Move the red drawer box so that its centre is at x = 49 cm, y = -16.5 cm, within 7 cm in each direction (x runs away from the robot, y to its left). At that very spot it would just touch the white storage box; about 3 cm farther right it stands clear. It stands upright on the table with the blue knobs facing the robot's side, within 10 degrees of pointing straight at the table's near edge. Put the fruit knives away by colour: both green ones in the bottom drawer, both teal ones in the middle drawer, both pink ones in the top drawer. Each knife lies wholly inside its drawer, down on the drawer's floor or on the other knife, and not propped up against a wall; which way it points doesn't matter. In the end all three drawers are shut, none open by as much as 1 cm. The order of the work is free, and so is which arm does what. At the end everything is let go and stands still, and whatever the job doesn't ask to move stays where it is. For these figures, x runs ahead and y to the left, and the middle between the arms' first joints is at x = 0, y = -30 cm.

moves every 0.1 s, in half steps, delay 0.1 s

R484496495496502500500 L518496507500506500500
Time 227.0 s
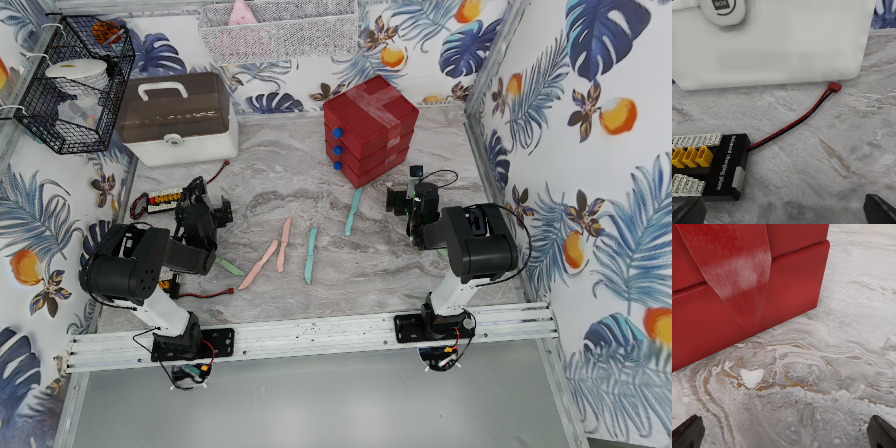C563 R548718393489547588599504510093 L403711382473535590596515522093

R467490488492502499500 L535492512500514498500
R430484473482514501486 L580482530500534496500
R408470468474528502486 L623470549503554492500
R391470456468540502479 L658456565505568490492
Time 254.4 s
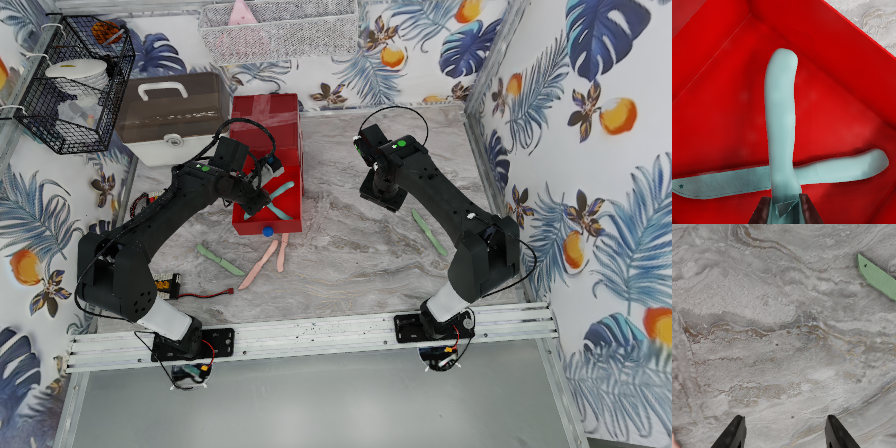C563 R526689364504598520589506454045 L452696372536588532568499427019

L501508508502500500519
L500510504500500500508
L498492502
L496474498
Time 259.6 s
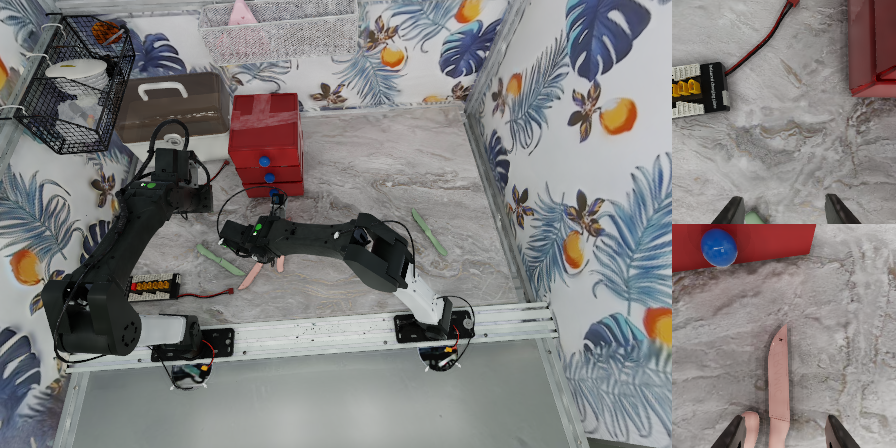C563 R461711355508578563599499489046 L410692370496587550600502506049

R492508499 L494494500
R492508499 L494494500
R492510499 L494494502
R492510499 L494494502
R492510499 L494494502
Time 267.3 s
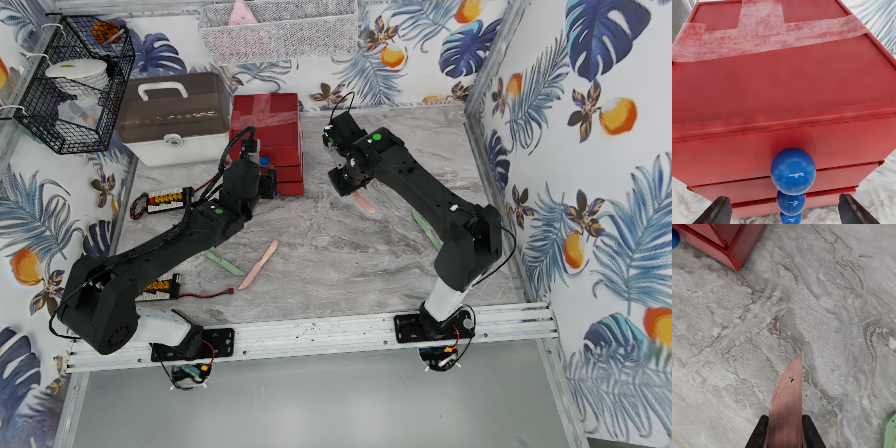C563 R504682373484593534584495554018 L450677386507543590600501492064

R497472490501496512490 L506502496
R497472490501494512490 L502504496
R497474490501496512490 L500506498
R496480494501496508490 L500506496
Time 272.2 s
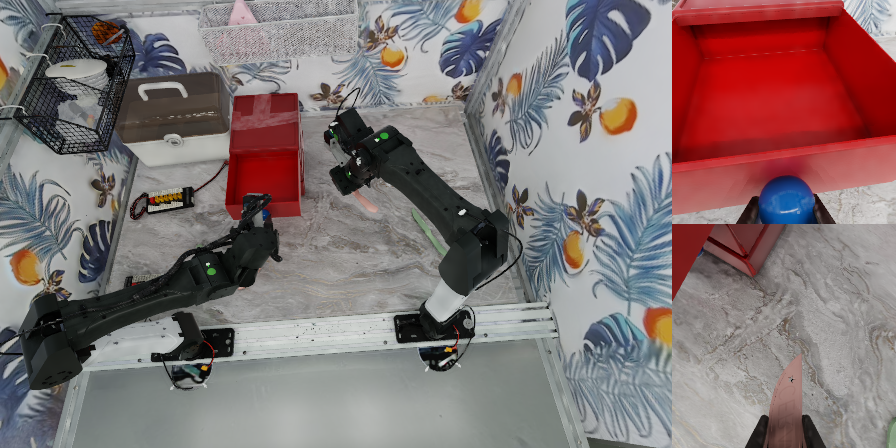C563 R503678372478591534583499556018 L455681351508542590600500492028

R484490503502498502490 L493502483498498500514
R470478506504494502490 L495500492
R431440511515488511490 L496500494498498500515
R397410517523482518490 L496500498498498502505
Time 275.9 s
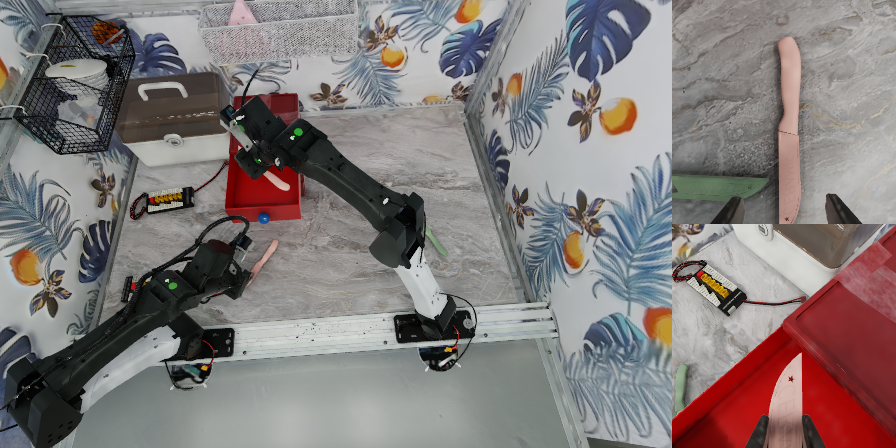C563 R445662379446571545564499577018 L439713328528584547586500449050

R484548505 L517538513496506498500
R492542499496502500490 L519544519500504496500
R494532500 L520536523502504494500
R494530502500502504490 L518524525507502492500
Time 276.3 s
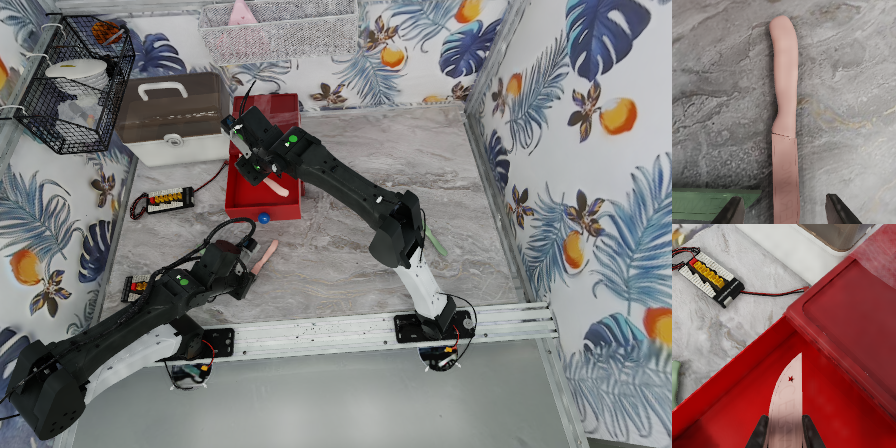C563 R444671380448573544564499577018 L440720328527587542585500447050

R496532500498500504490 L518512523507502492500
R496520500 L517506521509502493500
R494512500500500506490 L513512515504502496500
R496508500 L509514513
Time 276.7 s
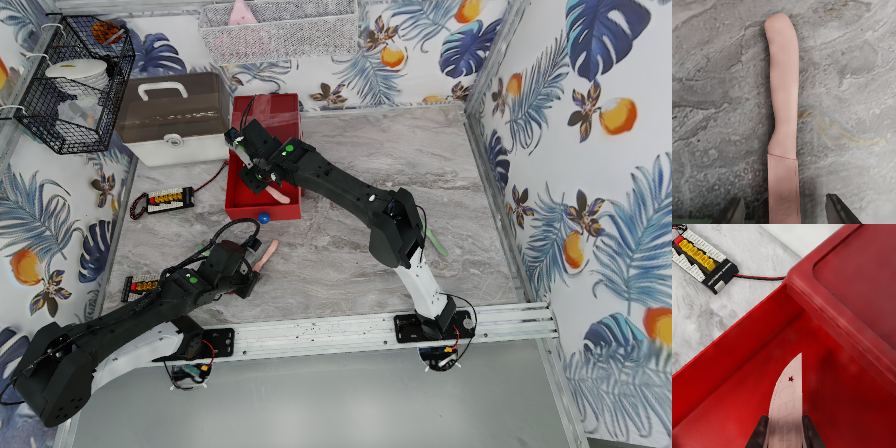C563 R444682380451576542564499577018 L441724331528586543585499447050

R496494500502500506514 L507510511
R500498498500500504513 L507508509
R502494498500500502517 L504510504502502498493
R504496496500500502508 L502514502500502498493
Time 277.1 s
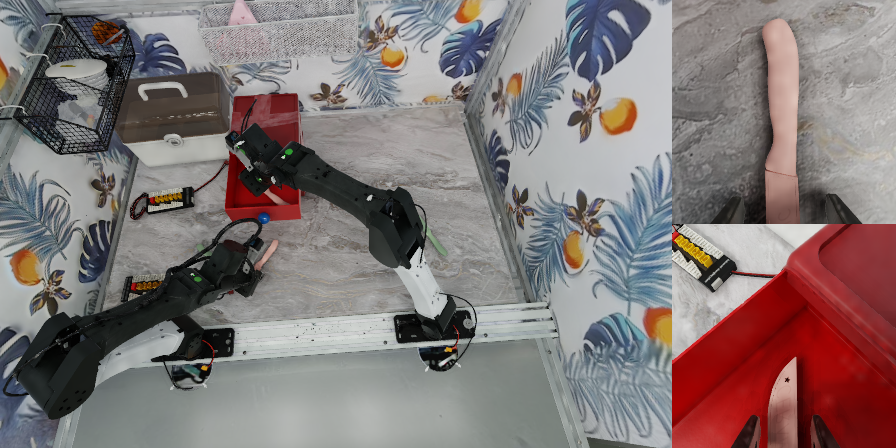C563 R443683380450576542564499577031 L442725332529585544585499447048

R504476494500500502505 L498516498498502500480
R506458494502500502500 L496518494496502500483
R508410495506500506500 L495518490494502502474
R511370493507500509500 L495518486492502501482
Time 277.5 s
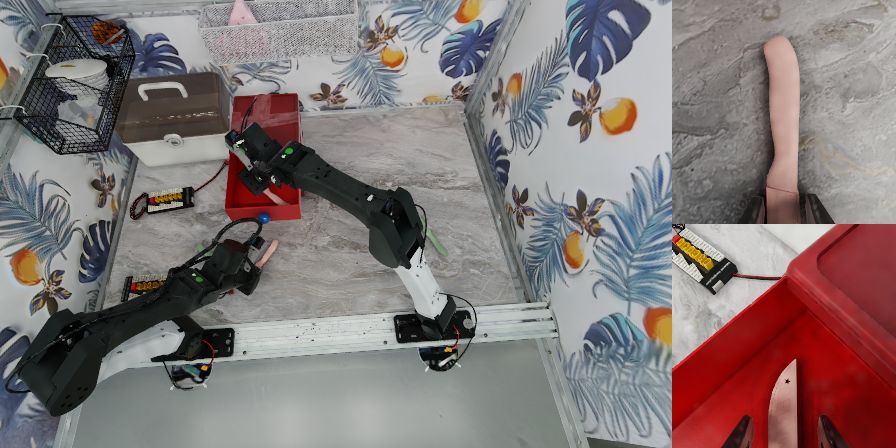C563 R443681380449575543564499577037 L443725334530583547585500447023

R567388485498506500500 L493516483492502503482
R624434476485510487500 L491512483492500503483
R675502466472516474505 L490500477492502503484
R701512468468520474505 L488488473494502504484
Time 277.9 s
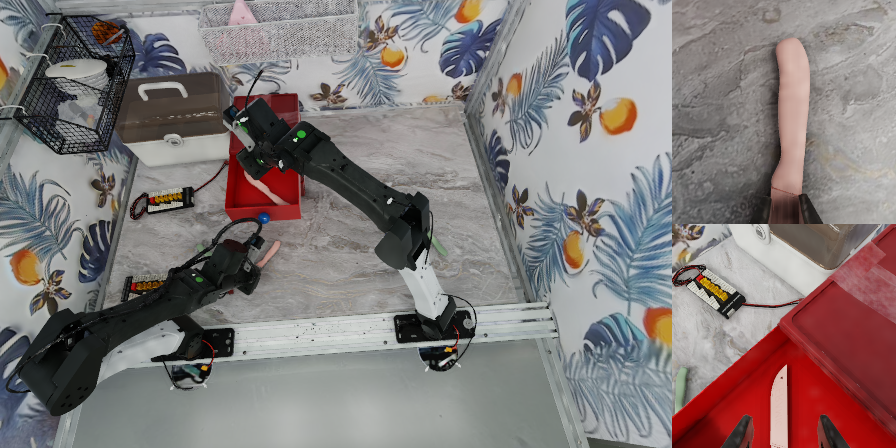C563 R450663379447571546566500575038 L443725334530583547585500447018

R699520464470520476507 L483458451498510498490
R685526459471518480505 L482432435502516494490
R661560459471518478505 L484396419507526490490
R641588462472518476500 L486380409505534492490
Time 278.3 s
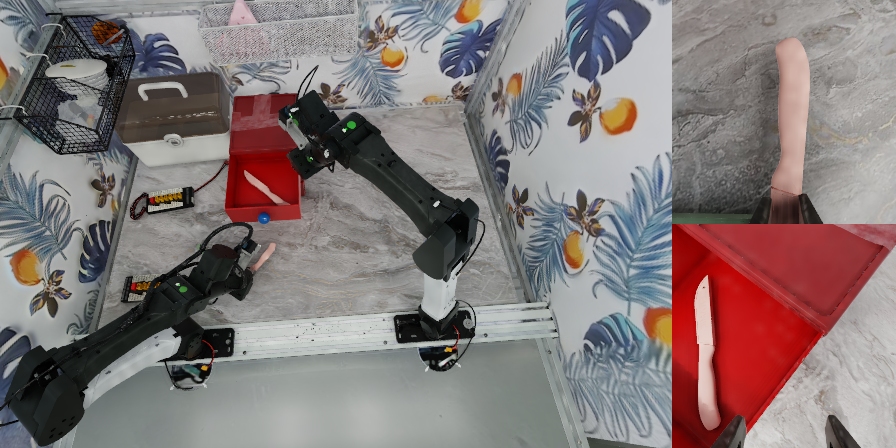C563 R481665377463582543576500565046 L441717329535579550583499444018

R610590470473516480500 L491366425500534496490
R590580476479514483500 L494364439496532502490
R563546484489510491500 L504366476494526506490
R545522485494506496500 L512364505493520508490
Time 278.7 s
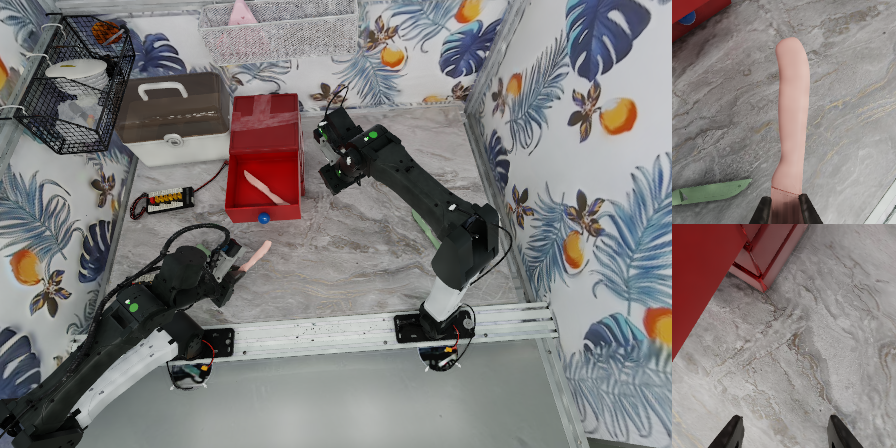C563 R498680373477591534582499558048 L442692321548572550574498432018

R525500492 L521374544491512511490
R517492493 L528378566491510511490
R513494493 L528392592489506511490
R513496491 L527404606487506513490
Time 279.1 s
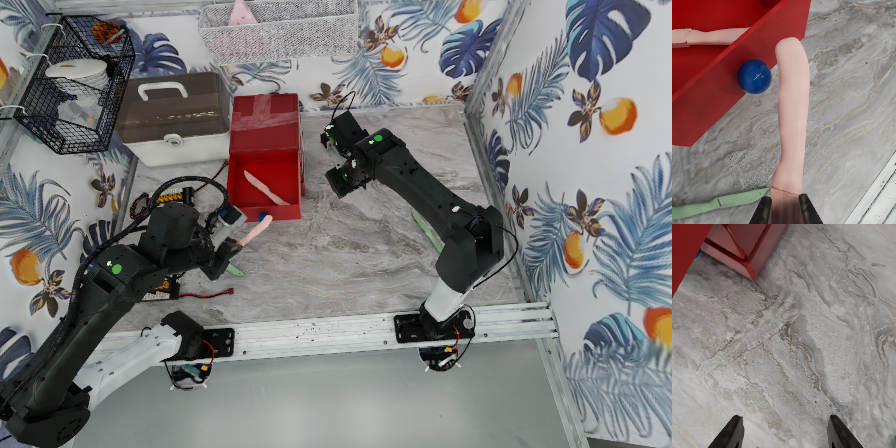C563 R501681373478592534583499556048 L445670331545577546572500430018

R513498491 L526426618485504515490
R513498491 L526442624483504517490
R511498493 L516468615481504517490
R509498493 L509484609481502517490
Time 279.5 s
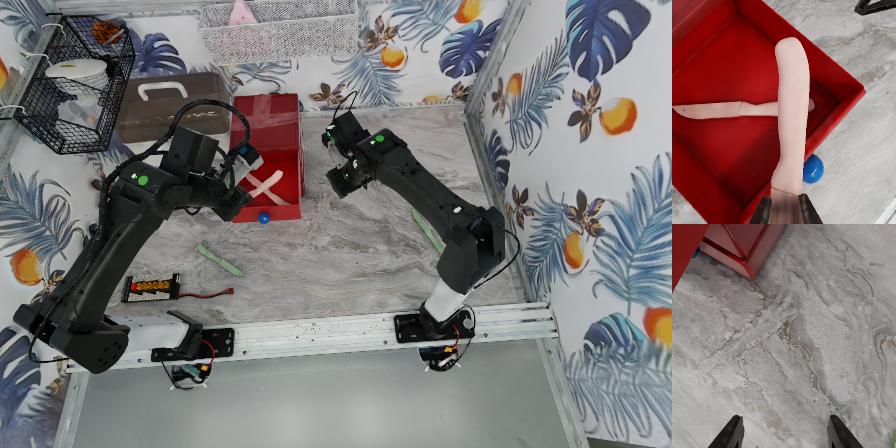C563 R502681373478591534583499556048 L451659355537584540573501431018

R508500495 L500508582481502515490
R509500493 L498524562481502515490
R509500493 L492528530485502511490
R509500493 L489520513491500507490
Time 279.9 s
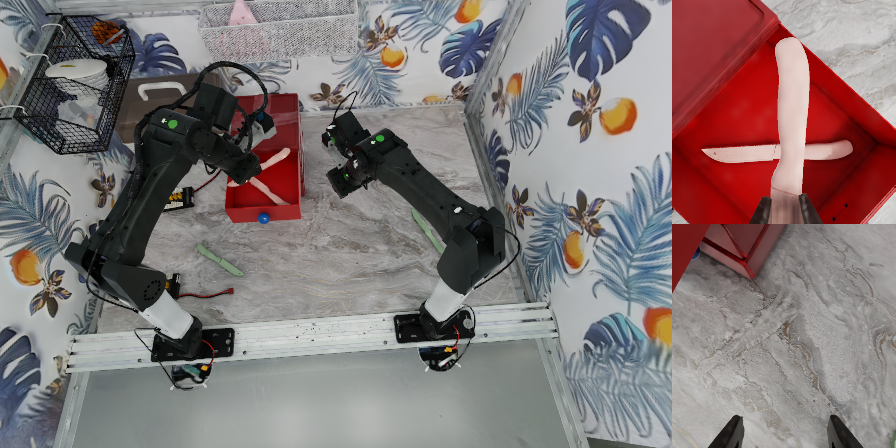C563 R502681373478591534583499556048 L453661371531590532573500431018

R507500492 L488510501496500504490
R507500492 L488502499
R506500494 L490502499
R506500494 L490502497
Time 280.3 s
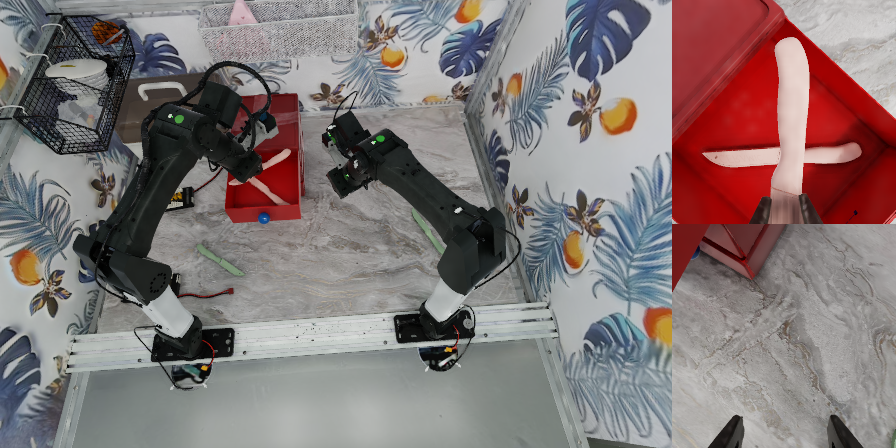C563 R502681373478591534583499556048 L453663372529591531572500431018

R506500494 L492502497
R506500494 L492502497
R506500494 L492502497
R506500494 L492502497
R504502494 L492502497
R504504494 L492502497
R504504494 L494500498
R502504494 L496500498
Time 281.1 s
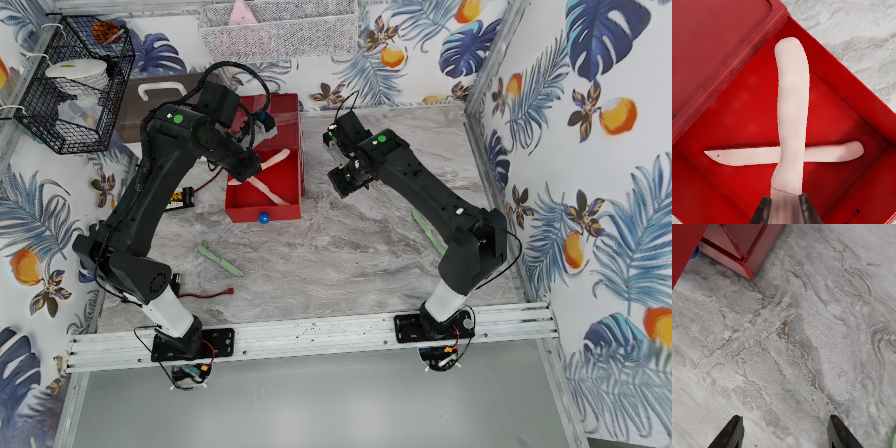C563 R503680373478591534583499556048 L452663372529591530573500431018

R502502496 L496500498
R502502496
R502502496
R502502496
R502502496
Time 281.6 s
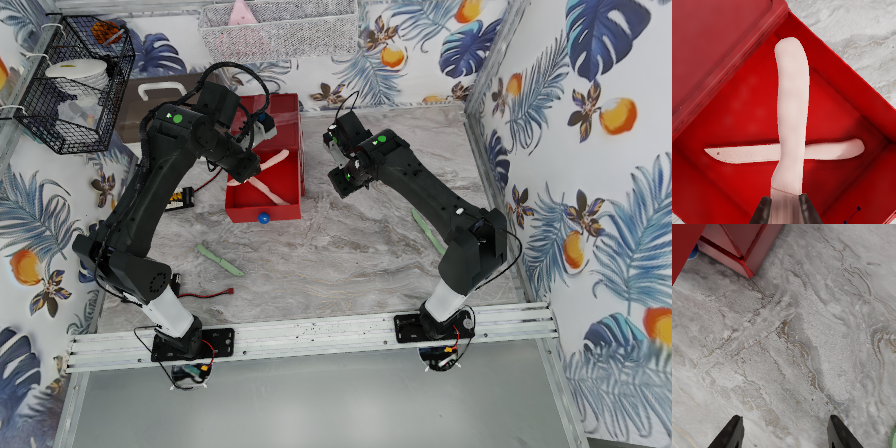C563 R503680373478591534583499556048 L452663372528591530573500431018

R500502496
R500502496
hold
hold
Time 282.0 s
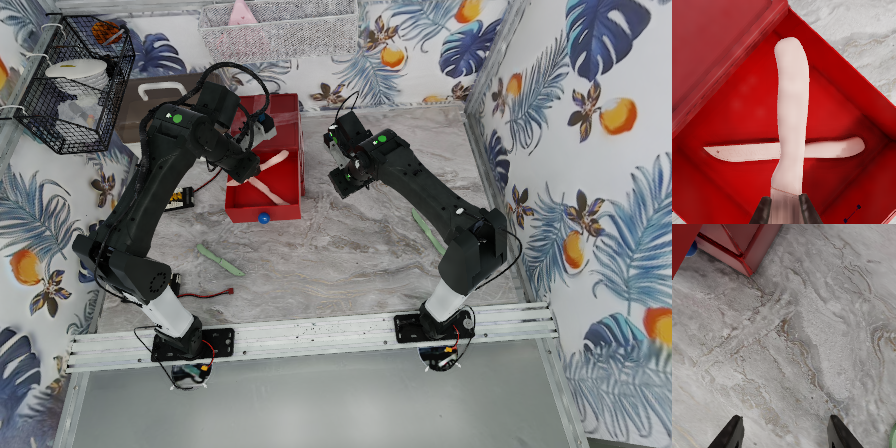C563 R503681372478592534583499556048 L451663372528591530573500431018

hold
L506500498504492498490
L511504493506482496490
L510524495506482496490
L508534495506486496490
L510538501508492495490
L510542507510494495490
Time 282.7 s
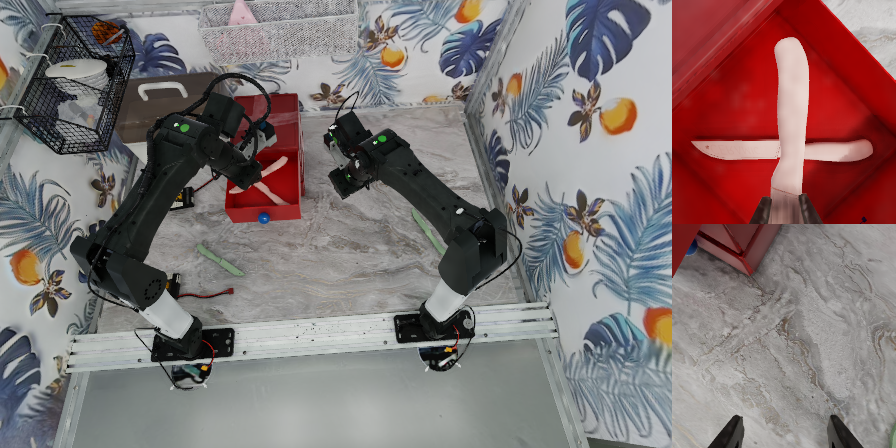C563 R503681372478592534583499556048 L451670370526592530577499436018

L511532509510496495490
L511520509512496495490
L511506511512496495514
L508502507510498497514
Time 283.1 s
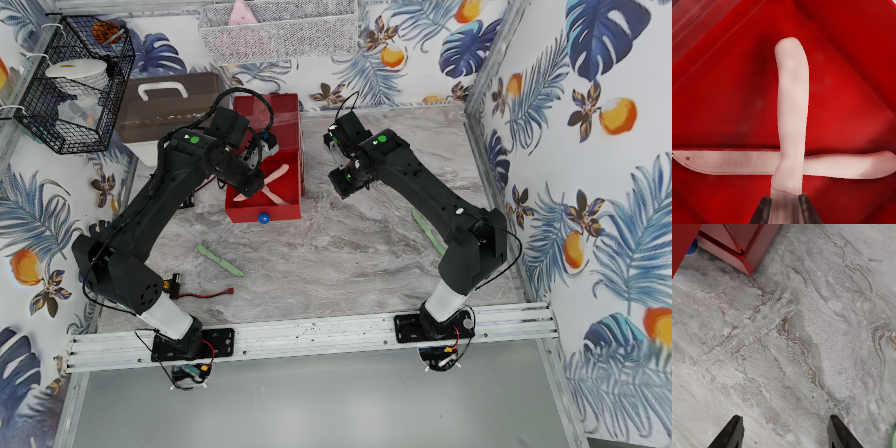C563 R503681372478592533583499556048 L451678371525592530578499437018

L506498504508498499520
L504500500504498500509
R489498485504500502500 L502482496
R478498468506498502500 L502462496
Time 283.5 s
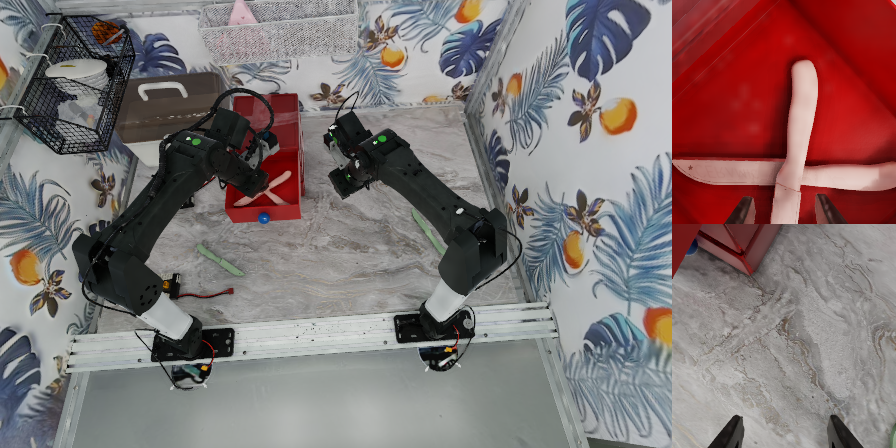C563 R503681372478592533583499556048 L451678373526591532578500437038

R455496429522498508487 L493420483500492498500
R429488401535500514487 L482392471496486498500
R401482395548504525480 L447426420486458493500
R382472416556512538486 L416472374475432488500
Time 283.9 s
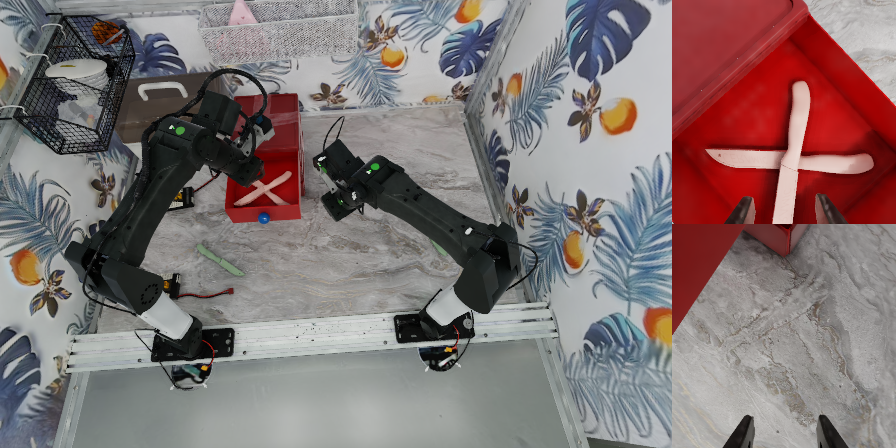C563 R496683356474589537578497562033 L451663372528588538579501439038

R365474457555522544483 L392534344465406484505
R357478484551530548490 L388550348471390480505
R378476532543536543492 L404582377475380480505
R403482563534538536500 L418610406475376480500
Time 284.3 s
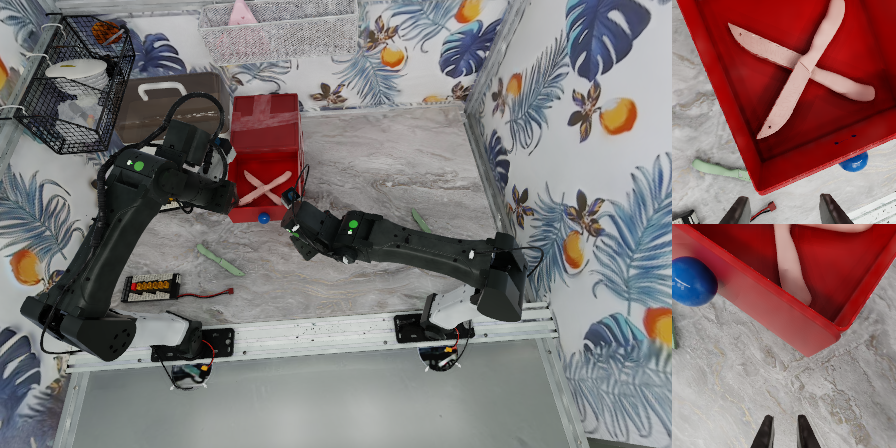C563 R476682341460574555578495563013 L436666349520592535596488476043

R444482588526534528500 L434638443477374478500
R465472598522528524500 L442650470481372479500
R476460615528526526500 L452648493487374481505
R475462627534524526500 L457640509493378481505
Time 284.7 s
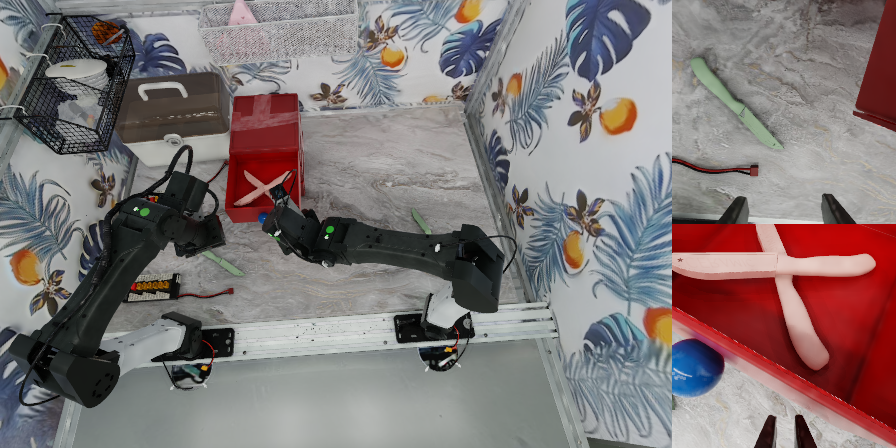C563 R468684350462565565585497552011 L425689336508596526592483536046

R474466643542524525500 L466618522499396484500
R477470655546528525500 L470602524503412488500
R481470655549528523500 L480572523505440492500
R484470647549526523500 L487552517506460496500
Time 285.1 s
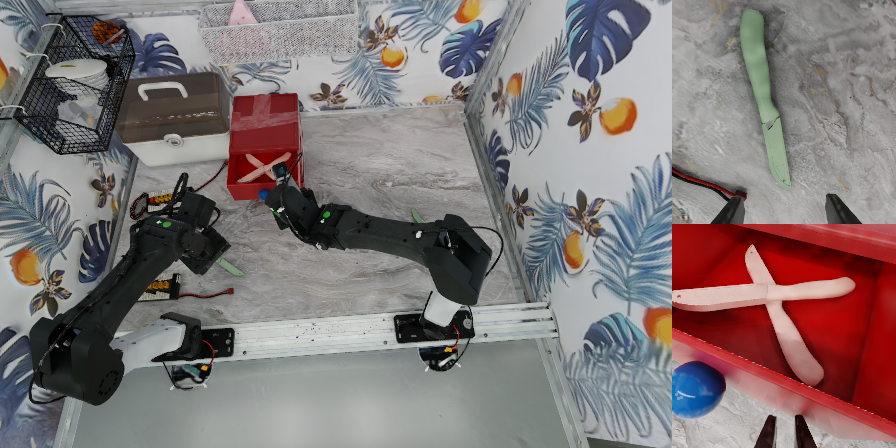C563 R465683369463552577590499544011 L420708336502598522563482575050

R485468627543524521500 L491528513506476498500
R488464611539522519500 L492518505504486502500
R490460590533518516500 L490514499502490504500
R493456574527514516500 L488516493500492504500
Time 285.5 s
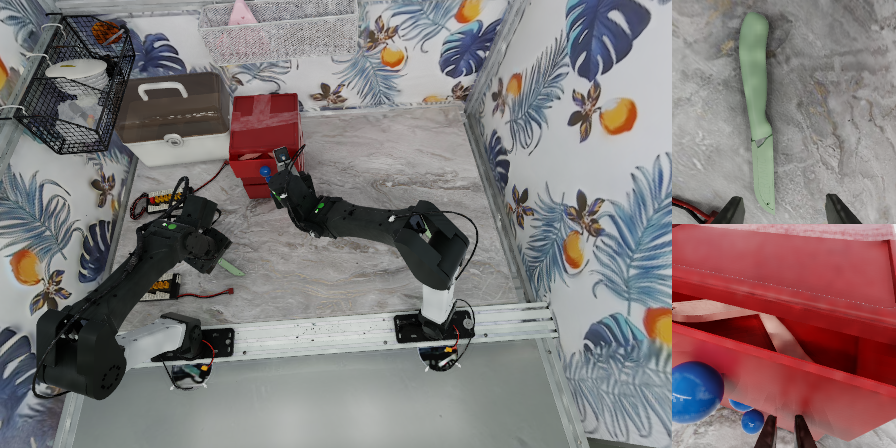C563 R464685385467539586593497536011 L420711339503597526555477580050

R494458560523512514500 L487516489498492506500
R494458554519510513500 L487516487496494506500
R497466544517510511500 L487514487496494506500
R500472536513510511500 L489514487496494506500
